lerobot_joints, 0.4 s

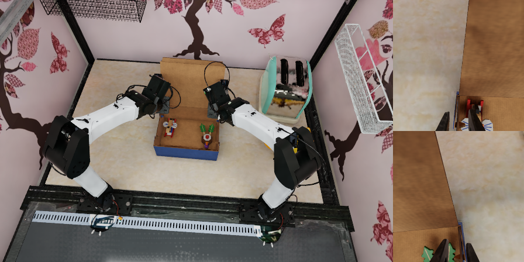R joints 36 95 70 -32 23 31, 374 -114 139, 64 -2 -77, -3 -100 0, 20. L joints -31 93 68 -31 -19 -24, 380 134 144, 63 -2 -77, -3 -100 0, 20. Camera -184 -35 915, 50 1 -87, 6 -100 2
{"right_j1.pos": 35.7, "right_j2.pos": 95.0, "right_j3.pos": 70.2, "right_j4.pos": -32.0, "right_j5.pos": 22.9, "right_j6.pos": 31.1, "right_grip.pos": 21, "left_j1.pos": -30.7, "left_j2.pos": 92.8, "left_j3.pos": 68.3, "left_j4.pos": -30.5, "left_j5.pos": -18.7, "left_j6.pos": -24.1, "left_grip.pos": 22}

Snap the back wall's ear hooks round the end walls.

{"right_j1.pos": 35.9, "right_j2.pos": 93.2, "right_j3.pos": 69.9, "right_j4.pos": -31.9, "right_j5.pos": 23.4, "right_j6.pos": 30.9, "right_grip.pos": 22, "left_j1.pos": -30.5, "left_j2.pos": 91.5, "left_j3.pos": 68.4, "left_j4.pos": -30.3, "left_j5.pos": -18.5, "left_j6.pos": -24.0, "left_grip.pos": 22}
